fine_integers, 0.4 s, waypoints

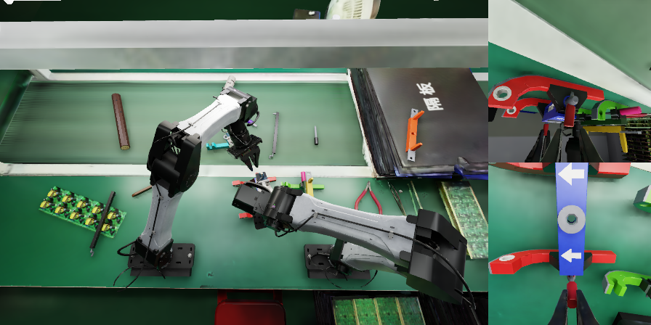R 119 -58 80, 14 0 -99, 23 -97 3, 10. L 278 -13 78, -51 -35 -78, 60 -80 -4, 19. Camera 3 5 773, 38 2 -92, 1 -100 -2
11948,-5849,7961,31001,3569,2151,1010,27824,-1274,7813,26637,9047,-9412,1871

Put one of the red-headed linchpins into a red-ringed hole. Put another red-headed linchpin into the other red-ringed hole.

12032,-5727,7196,30924,3482,2092,0,27830,-1290,7805,26638,9050,-9417,1854
